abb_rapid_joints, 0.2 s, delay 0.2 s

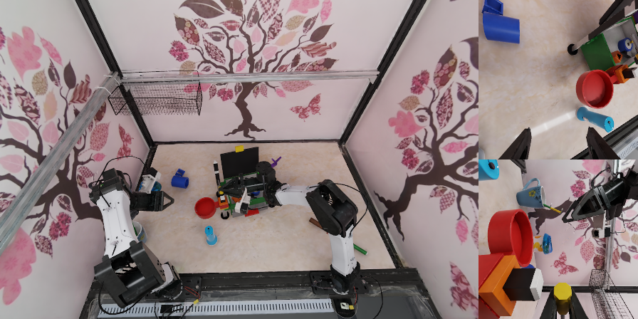R joints 39 118 67 43 -58 -93, 307 119 185, -11 99 -7, 4 8 100, 14. L joints 30 76 70 -77 38 37, 252 335 205, 40 -46 -79, -24 -89 40, 55. Camera -125 60 888, 64 -1 -77, -3 -100 -1
T_ROB_R: MoveAbsJ [39.1,117.9,67.4,42.9,-58.3,-93.4], vmax, fine, tool0;
T_ROB_R: g_MoveTo 13.9;
T_ROB_L: MoveAbsJ [30.4,75.8,70.3,-76.8,37.6,37.0], vmax, fine, tool0;
T_ROB_L: g_MoveTo 54.5;

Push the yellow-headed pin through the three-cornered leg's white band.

T_ROB_R: MoveAbsJ [38.6,121.3,69.4,50.9,-58.6,-90.6], vmax, fine, tool0;
T_ROB_R: g_MoveTo 0.0;
T_ROB_L: g_MoveTo 54.2;
